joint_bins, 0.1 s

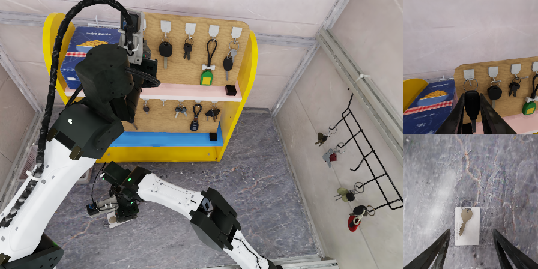R joints 57 138 114 -51 -20 -52, 242 165 44, -14 40 -91, 93 36 2, 71. L joints -38 109 137 -25 -32 7, 453 62 564, 99 -11 5, -11 -99 -9, 25. Camera 1 2 861, 57 -16 -81, -9 -99 14

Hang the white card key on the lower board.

129 130 127 131 128 129 198 128 128 127 128 128 128 53
